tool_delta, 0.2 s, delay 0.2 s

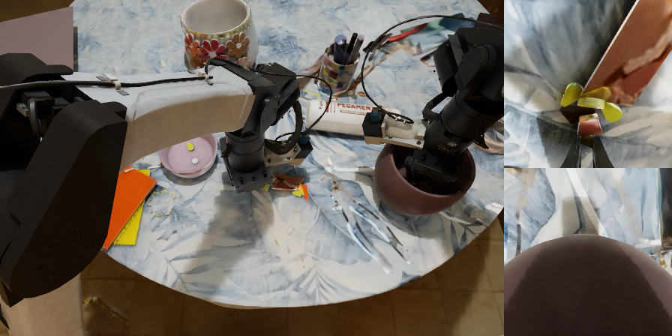R 274 491 251, 1 100 0, 44 -1 90, 31. L -17 543 255, -1 100 -1, 31 0 -95, 11. Camera 556, -1 89 46, 100 1 0

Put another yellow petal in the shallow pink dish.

R501502473497502500501 L502498491501502500489
